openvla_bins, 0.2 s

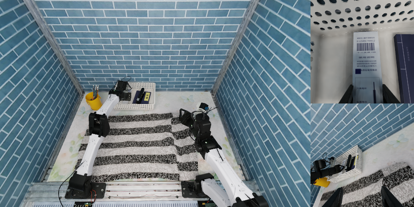R 170 51 781, -21 -53 82, 79 40 46, 60. L -234 -56 1150, 7 1 100, 99 9 -7, 42. Camera 871, 0 -65 -76

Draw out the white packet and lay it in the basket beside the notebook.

128 128 128 128 128 128 168 128 128 128 128 128 128 86
